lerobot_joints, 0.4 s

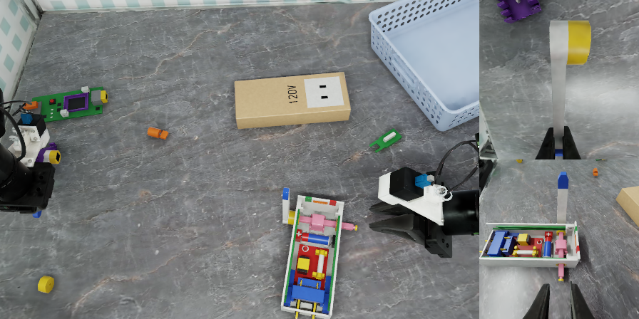R joints 10 83 32 -13 -54 -61, 239 -128 82, 12 83 -54, 99 -13 1, 21. L joints 17 87 57 -55 -4 18, 253 396 83, 6 10 -99, 3 -100 -9, 7. Camera -1 5 713, 47 11 -88, 6 -99 -9
{"right_j1.pos": 9.9, "right_j2.pos": 83.4, "right_j3.pos": 32.2, "right_j4.pos": -13.4, "right_j5.pos": -54.0, "right_j6.pos": -60.6, "right_grip.pos": 22, "left_j1.pos": 16.9, "left_j2.pos": 86.9, "left_j3.pos": 56.6, "left_j4.pos": -54.5, "left_j5.pos": -4.5, "left_j6.pos": 17.6, "left_grip.pos": 8}

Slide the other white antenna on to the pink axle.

{"right_j1.pos": 9.9, "right_j2.pos": 83.4, "right_j3.pos": 32.2, "right_j4.pos": -13.4, "right_j5.pos": -54.0, "right_j6.pos": -60.6, "right_grip.pos": 24, "left_j1.pos": 7.3, "left_j2.pos": 88.6, "left_j3.pos": 64.8, "left_j4.pos": -60.9, "left_j5.pos": -15.0, "left_j6.pos": 27.7, "left_grip.pos": 0}
